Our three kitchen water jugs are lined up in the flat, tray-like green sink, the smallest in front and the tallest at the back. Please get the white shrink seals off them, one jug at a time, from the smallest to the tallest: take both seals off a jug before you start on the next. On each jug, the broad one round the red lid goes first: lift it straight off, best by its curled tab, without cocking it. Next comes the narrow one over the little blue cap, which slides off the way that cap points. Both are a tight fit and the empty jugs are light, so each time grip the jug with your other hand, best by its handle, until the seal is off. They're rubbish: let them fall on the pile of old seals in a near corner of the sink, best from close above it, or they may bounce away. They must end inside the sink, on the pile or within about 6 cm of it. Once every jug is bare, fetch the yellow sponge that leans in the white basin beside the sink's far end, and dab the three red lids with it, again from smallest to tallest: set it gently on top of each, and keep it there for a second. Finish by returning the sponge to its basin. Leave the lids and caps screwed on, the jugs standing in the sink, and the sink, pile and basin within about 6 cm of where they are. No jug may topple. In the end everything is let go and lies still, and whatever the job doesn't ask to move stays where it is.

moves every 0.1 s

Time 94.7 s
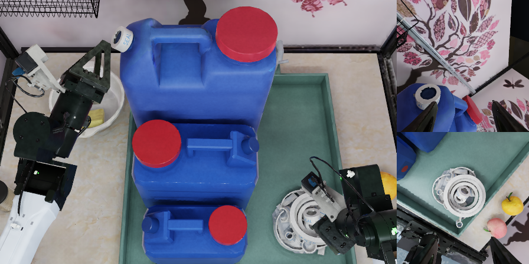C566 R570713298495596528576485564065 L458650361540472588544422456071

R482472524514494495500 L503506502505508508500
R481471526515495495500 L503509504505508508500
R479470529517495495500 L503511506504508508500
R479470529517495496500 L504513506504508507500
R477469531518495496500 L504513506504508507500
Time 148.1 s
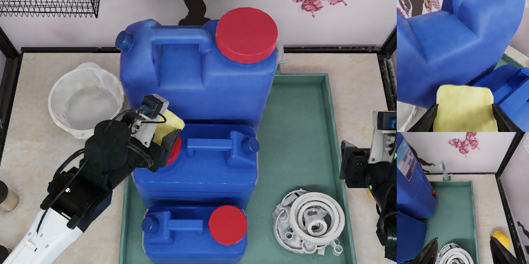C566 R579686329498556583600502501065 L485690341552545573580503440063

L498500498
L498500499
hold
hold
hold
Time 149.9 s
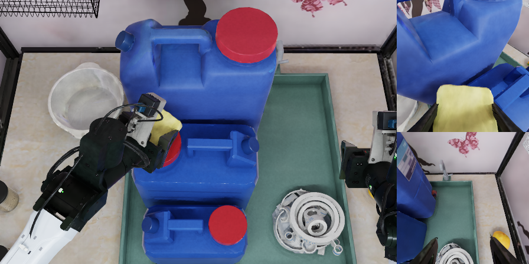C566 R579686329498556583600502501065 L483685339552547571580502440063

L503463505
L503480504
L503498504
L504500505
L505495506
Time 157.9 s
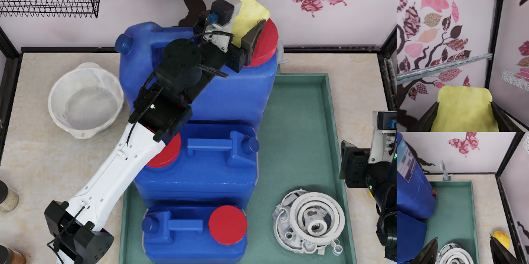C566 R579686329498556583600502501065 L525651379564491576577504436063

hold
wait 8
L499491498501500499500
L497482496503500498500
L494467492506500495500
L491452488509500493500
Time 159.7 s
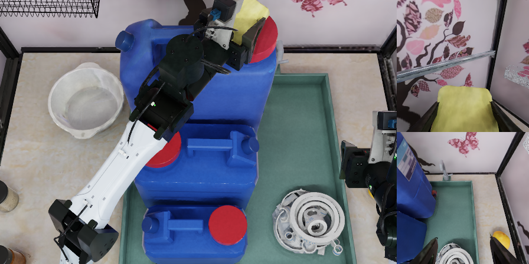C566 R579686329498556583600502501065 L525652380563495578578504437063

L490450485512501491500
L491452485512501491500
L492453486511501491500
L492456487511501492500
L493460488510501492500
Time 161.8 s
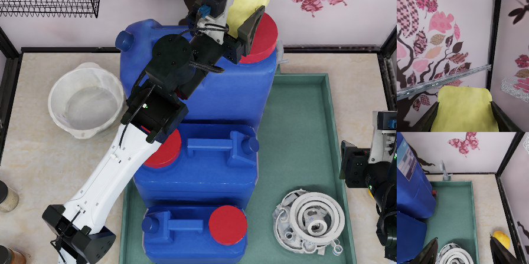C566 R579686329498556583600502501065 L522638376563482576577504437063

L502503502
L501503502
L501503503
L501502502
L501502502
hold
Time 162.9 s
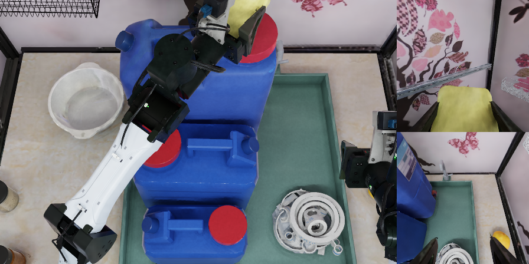C566 R579686329498556583600502501065 L523639376563482576577504437063

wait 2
L489499498497499500500
L478499496493497501500
L465499492490495502500
L451494487488494502500
L446486483489493501500
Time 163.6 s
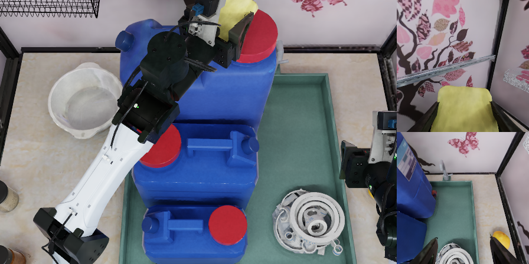C566 R579686329498556583600502501065 L518645377562493578579502438063

L444483480489493500500
L447490479488493500500
L448502481486493502500
L460508486488494502500
L460510486488494502500
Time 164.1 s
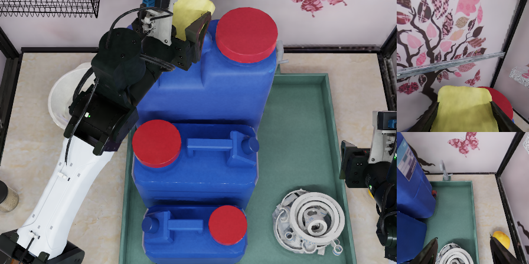C566 R579686329498556583600502501065 L499639372554503584584495446063

L459512485487494502500
L452511482486493502500
L459504483490495500500
L459505480490495500500
L460509480489495500500
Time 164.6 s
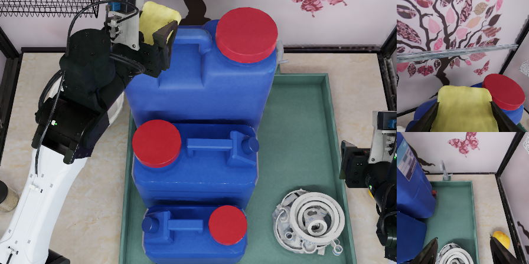C566 R579686329498556583600502501065 L483644369546517587589491455063

L456514480487495501500
L464511482490496501500
L465513482489496501500
L465517482488496501500
L459520483487495501500
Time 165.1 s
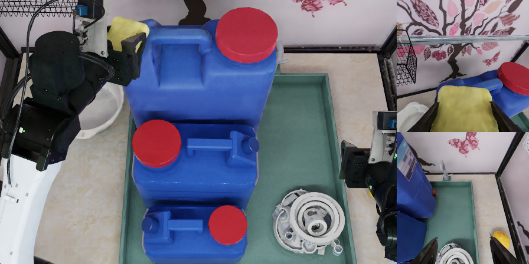C566 R579686329498556583600502501065 L468649366539531587592487463063

L465516484489495500500
L469519485489496500500
L471523487488496501500
L465529489487495501500
L471523490489496501500
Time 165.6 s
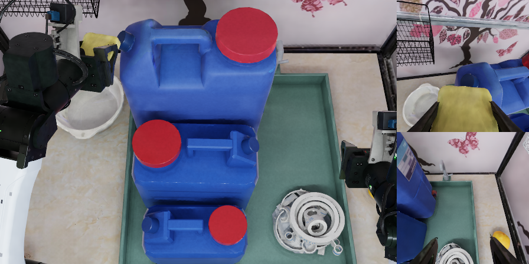C566 R579686329498556583600502501065 L454658365530544584595485474063

L475526492489496501500
L478527494489496501500
L475534497487496502500
L479530498489496501500
L482535501488497502500
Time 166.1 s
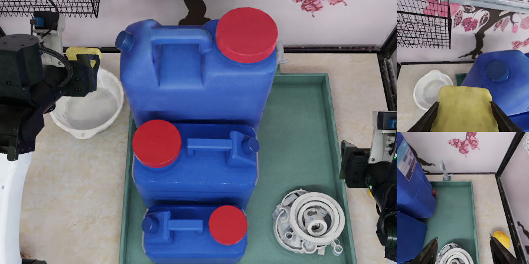C566 R579686329498556583600502501065 L445667365524555580597483483063

L485543505487497502500
L482550508484496503500
L484543506487497502500
L485542506487496503500
L485542505487496503500
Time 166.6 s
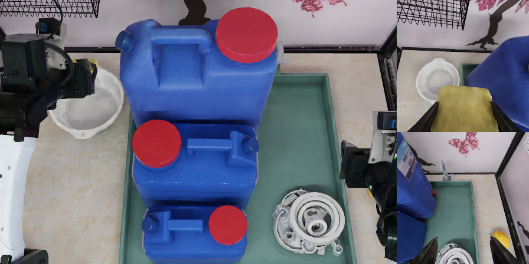C566 R579686329498556583600502501065 L440681368519567572598483489063

L484545507486495503500
L485541506488496503500
L485544505487495503500
L486544505487495503500
L485548507487495503500
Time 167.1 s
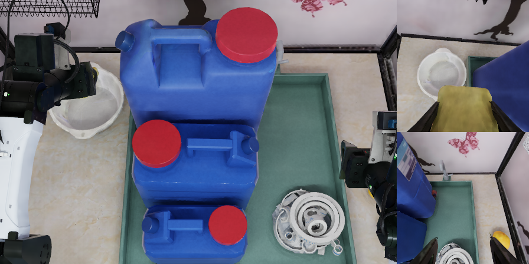C566 R579686329498556583600502501065 L437695372514576563599485496063

L486542505488495503500
L486543505488495503500
L486542506488494503500
L485546507487494503500
L486538505489494503500
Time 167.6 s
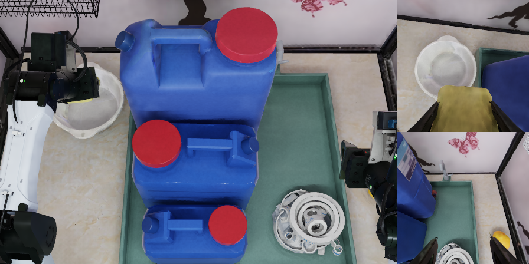C566 R579686329498556583600502501065 L434710376510584553599488501063

L486536506490494503500
L486532508491494503500
L485535511491493503500
L486532507491494502500
L486535506490494502500
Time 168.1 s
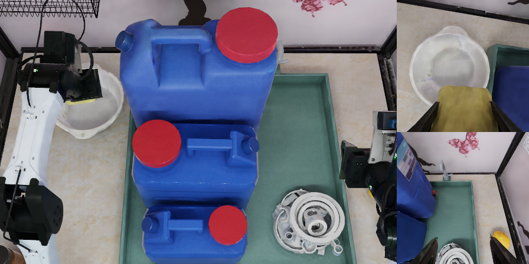C566 R579686329498556583600502501065 L430726382504590543599492507063

L485534508491494503500
L484536513491493503500
L486532507491494503500
L485534507491494503500
L485534506491494503500
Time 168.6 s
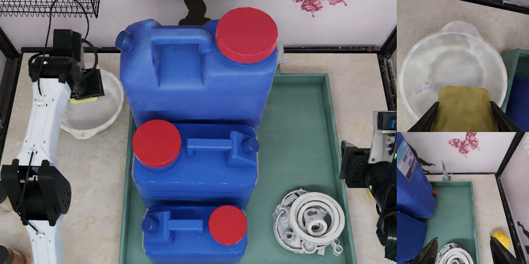C566 R579686329498556583600502501065 L428739389500593536599496512063

L486527506493494503500
L488535499492495502500
L491539491491496501500
L493534490493497501500
L493534493495498501500
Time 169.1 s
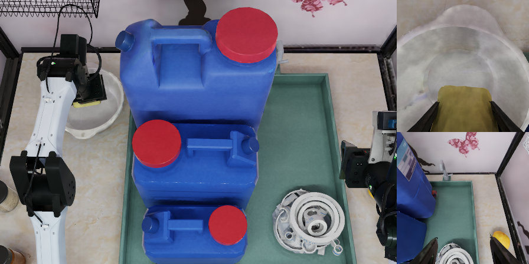C566 R579686329498556583600502501065 L426751390498596529599498515063

L493529497497498501500
L493524498498498501500
L494517499
L494518497498498500500
L494519496497498500500
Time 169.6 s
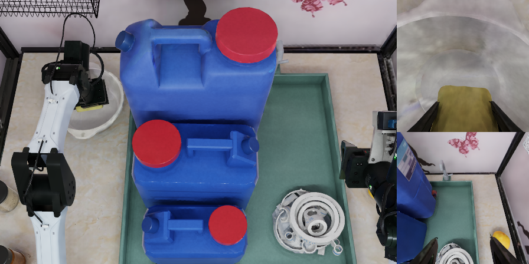C566 R579686329498556583600502501065 L426757391497596529599498515062

L494520494496498500500
L494521494496498500500
L494521493495498500500
L494522492495498500500
L494521492495498500500
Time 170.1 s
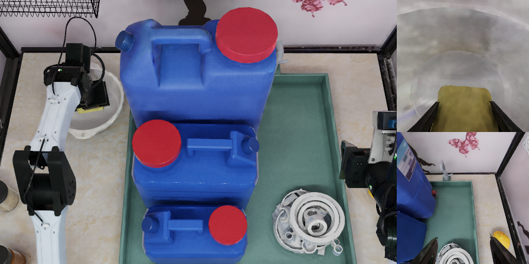C566 R579686329498556583600502501065 L426761391497596529599498515062

L495518492496498500500
L495515492496498500518
L495513492496498500518
L495511492496498500511
L495511492496498500500
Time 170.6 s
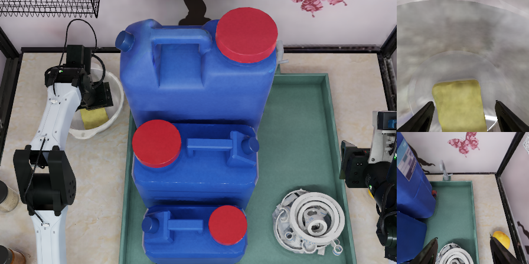C566 R579686329498556583600502501065 L426762391497596529599498516080

L495511492496498500500
L495510492496498500500
L496508494497499500500
L498505496
L500503497
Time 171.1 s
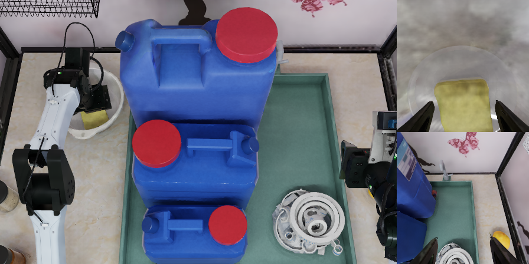C566 R579686329498556583600502501065 L424765390497596526598498517080

L501501498
hold
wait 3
L501493497
L502486496
L502474493
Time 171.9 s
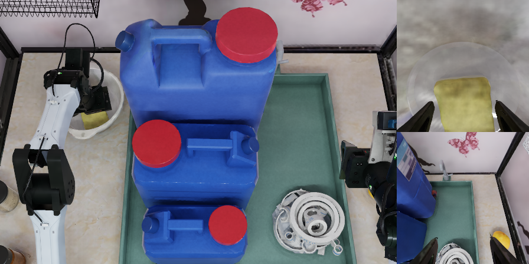C566 R579686329498556583600502501065 L424765389497597525598499517080

L503462492
L504446491
L505431492505500500500
L504418485514500502500
L502430488514500502500
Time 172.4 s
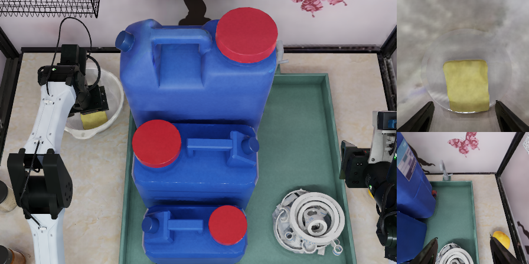C566 R579686329498556583600502501065 L424758384497598521598499518080

L502430480520500504500
L503434488525500504500
L503440481526500505500
L503447497524500504500
L501456511520500503500
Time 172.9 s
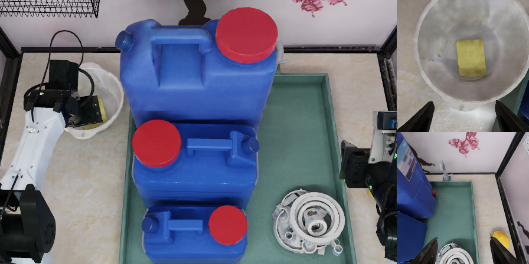C566 R579686329498556583600502501065 L424739370492592538598501518080

L501470517515500502500
L501481512509500501500
L501483508507500501500
L502484507507500500500
L502484506506500500500
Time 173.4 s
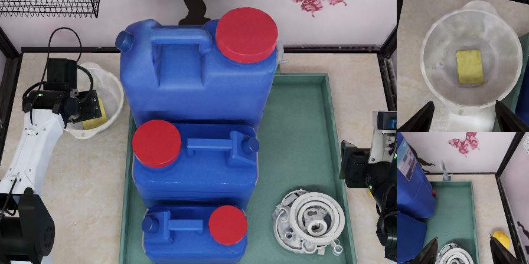C566 R579686329498556583600502501065 L424736373491589544598501518080

L502485504505500500500
L501488502504500500500
L500491501
L500495501
hold
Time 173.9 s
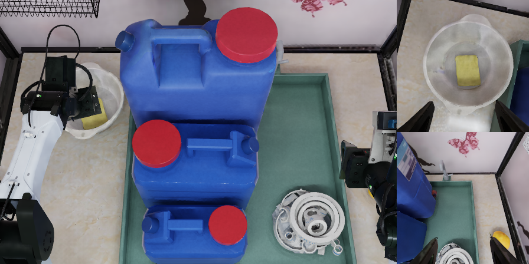C566 R579686329498556583600502501065 L424732375491587548598500518080

L500503499
L500503499
L500503499
L500503499
L500502499
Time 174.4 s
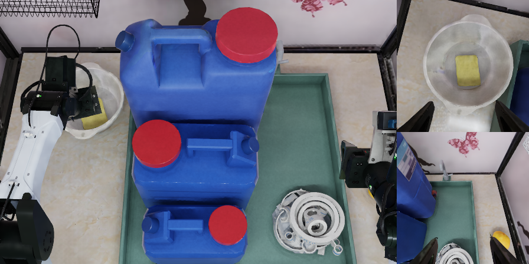C566 R579686329498556583600502501065 L424732375491587548598500518080

L500502499
L500502499
L500502499
L500502499
L500502499
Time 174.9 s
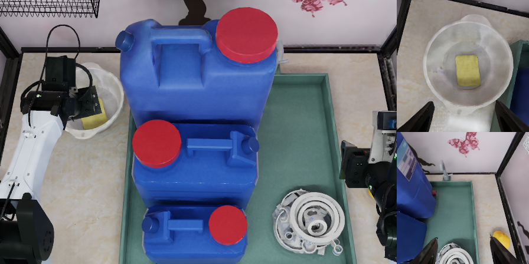C566 R579686329498556583600502501065 L424732375491587548598500518080

L500502499
L500502499
L500502499
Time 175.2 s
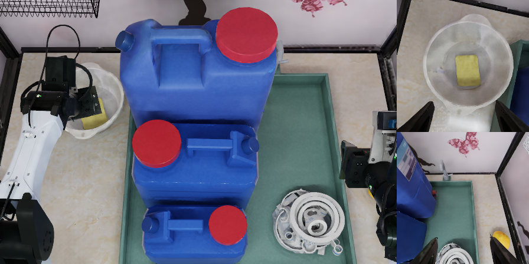C566 R579686329498556583600502501065 L424732374491587548598500518080

done
